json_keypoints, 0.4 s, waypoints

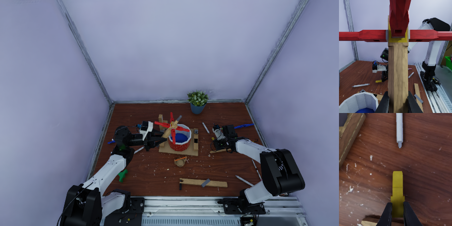R 341 -233 38, 45 15 -88, 30 -95 0, 18. L 236 93 305, 7 -100 5, -100 -7 6, 24. Camera -104 50 895, 64 3 -77, 1 -100 -3
{"right": {"points": [286.6, -251.0, 143.5, 335.0, -215.1, 38.0, 346.7, -251.7, 37.9]}, "left": {"points": [227.1, 212.2, 299.5, 213.9, 91.1, 306.3, 257.6, 94.1, 303.7]}}

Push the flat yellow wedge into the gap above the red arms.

{"right": {"points": [289.6, -251.0, 153.3, 343.1, -222.7, 49.2, 349.2, -241.7, 49.1]}, "left": {"points": [227.2, 212.1, 299.5, 225.6, 91.9, 305.5, 245.5, 93.2, 304.3]}}
